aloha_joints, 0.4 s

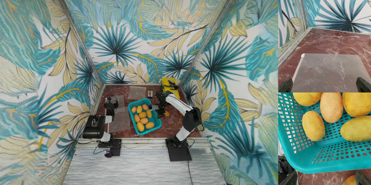R joints 25 99 83 -84 -19 -65, 224 -135 149, -29 22 -93, 96 4 -29, 84. L joints 0 86 21 48 -15 -5, 385 347 119, 92 25 -30, 26 -96 -1, 93. Camera -107 58 905, 62 -2 -78, -1 -100 2
[0.000, 1.503, 0.361, 0.838, -0.256, -0.081, 1.00, 0.432, 1.727, 1.452, -1.458, -0.326, -1.141, 0.90]

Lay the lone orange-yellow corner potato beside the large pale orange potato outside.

[0.000, 1.503, 0.361, 0.838, -0.256, -0.081, 1.00, 0.535, 1.809, 1.511, -1.521, -0.384, -1.109, 0.90]
